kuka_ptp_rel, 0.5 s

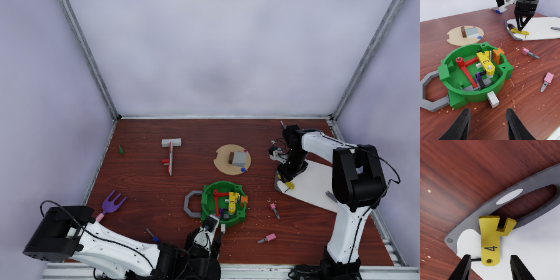R joints 8 112 78 -56 0 -27, 357 -247 41, 0 0 -100, 58 -81 1, 41. L joints -96 67 21 -4 -56 -45, 113 51 107, 78 -45 -44, -50 -87 0, 43. Camera -155 47 862, 66 2 -75, 1 -100 -2

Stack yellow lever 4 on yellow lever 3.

R: PTP_REL {A1 -0.01, A2 0.97, A3 -1.43, A4 2.39, A5 -0.03, A6 -0.02}
R: GRIP(40.8)
